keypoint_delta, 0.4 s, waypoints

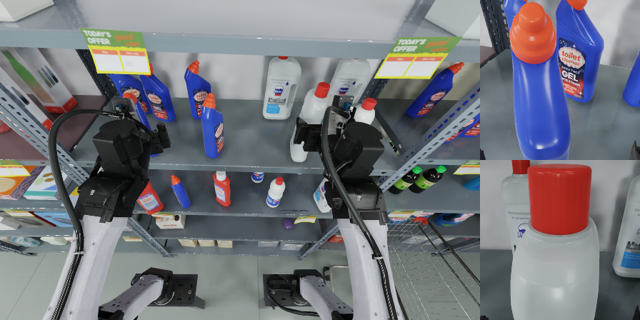R 213 337 413, -2 7 100, 100 0 2, 91. L -260 367 404, -26 20 95, 96 -1 26, 91. Camera 898, 2 78 63, 100 -2 0

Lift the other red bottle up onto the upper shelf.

R501511450495509499504509499 L488572455487520501483516483
